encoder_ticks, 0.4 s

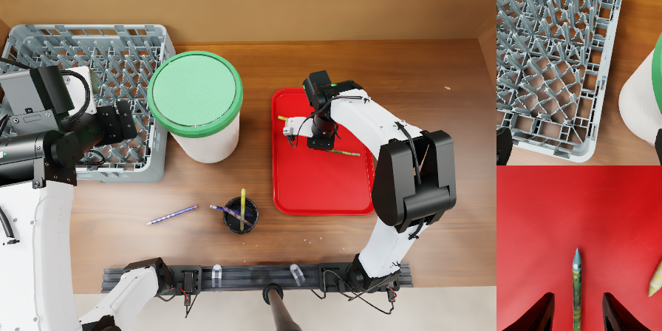R joints 13 117 83 -57 7 -67, 365 -177 52, 0 -10 -99, 98 -17 2, 33. L joints 12 72 78 -56 -1 2, 323 313 297, 63 13 -77, 19 -98 -1, 93. Camera 63 30 785, 31 0 -95, -2 -100 0
2199,3379,2991,1402,2124,1289,33,2187,2866,2934,1406,2035,2075,93

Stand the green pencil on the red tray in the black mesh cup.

2194,3409,2935,1480,2126,1285,34,2187,2866,2934,1406,2035,2075,94
